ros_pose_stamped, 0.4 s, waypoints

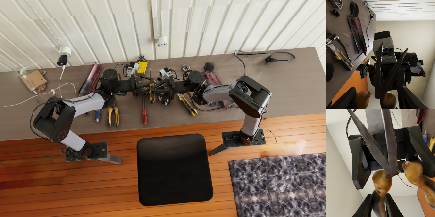R 214 36 207, -8 99 9, -18 7 -98, 21. L 258 48 184, 6 -99 -13, -1 -13 99, 67. Camera -148 14 1011, 32 -2 -95, -8 -100 -1
right_pose: {position: {x: 0.2135, y: 0.0356, z: 0.2068}, orientation: {x: -0.675, y: 0.031, z: 0.095, w: 0.731}}
right_gripper: {position: 0.0213}
left_pose: {position: {x: 0.2580, y: 0.0476, z: 0.1843}, orientation: {x: 0.750, y: 0.016, z: 0.028, w: 0.660}}
left_gripper: {position: 0.0670}

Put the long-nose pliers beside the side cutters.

right_pose: {position: {x: 0.2140, y: 0.0353, z: 0.2047}, orientation: {x: -0.678, y: 0.031, z: 0.097, w: 0.728}}
right_gripper: {position: 0.0000}
left_pose: {position: {x: 0.2550, y: 0.0487, z: 0.1873}, orientation: {x: 0.750, y: 0.023, z: 0.020, w: 0.660}}
left_gripper: {position: 0.0000}
